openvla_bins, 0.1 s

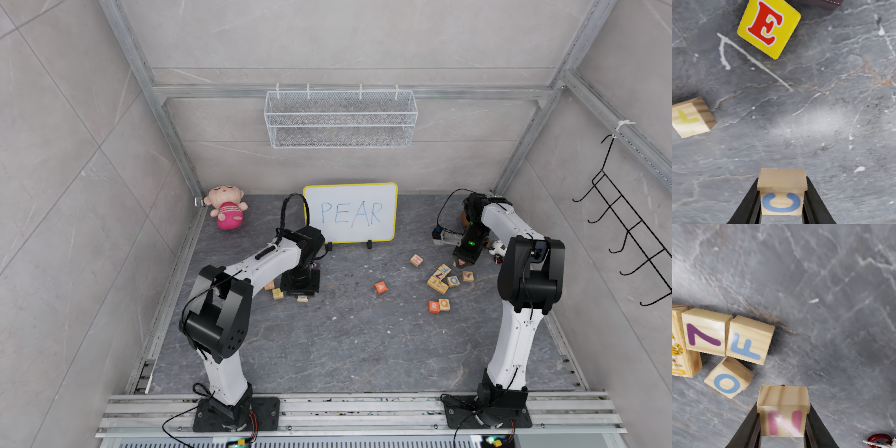R 395 121 984, -1 67 74, 56 -61 56, 28. L -95 204 896, -1 65 76, 100 3 0, 29. Camera 884, 1 -63 -77

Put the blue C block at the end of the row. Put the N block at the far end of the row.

128 128 128 128 129 127 0 128 128 128 127 154 160 0
